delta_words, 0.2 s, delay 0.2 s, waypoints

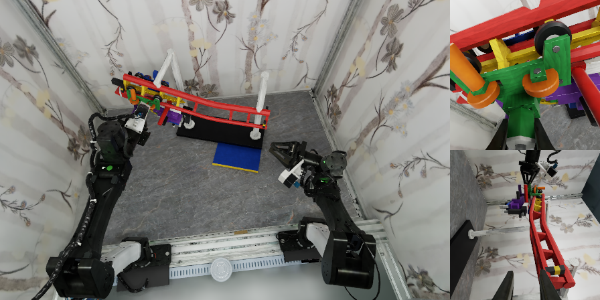R 148 666 395, -93 -8 35, 10 -99 3, 25. L -298 614 496, 8 22 97, 82 54 -19, 25. Camera 961, -2 86 51, 100 2 0

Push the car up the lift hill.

R up 1 tipaway 0 close 1 L right 0 tipright 1 close 10
